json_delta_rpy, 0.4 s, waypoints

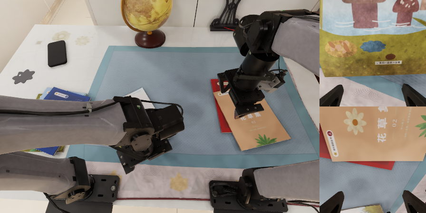R 240 -195 105, 0 2 -100, -96 -27 -1, 91. L 93 54 20, 0 -1 -100, 51 -86 1, 91. Camera -45 -5 545, 51 5 -86, 5 -100 -2

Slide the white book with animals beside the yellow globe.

{"right": {"position": {"x": 0.0, "y": -0.9, "z": -0.6}, "rotation": {"roll": -0.4, "pitch": 0.1, "yaw": 0.0}, "grip": 1.00}, "left": {"position": {"x": -0.3, "y": 0.5, "z": -5.8}, "rotation": {"roll": 0.0, "pitch": 0.1, "yaw": 0.5}, "grip": 1.00}}
